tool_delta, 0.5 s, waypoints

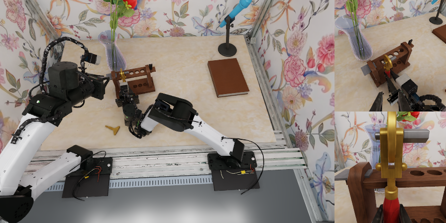R -207 734 533, -21 -11 97, 98 3 22, 18. L -239 558 438, 33 51 79, 93 -1 -38, 22. Camera 829, -1 88 47, 100 1 0

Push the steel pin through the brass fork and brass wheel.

R487501501502500497482 L500500500500500500499
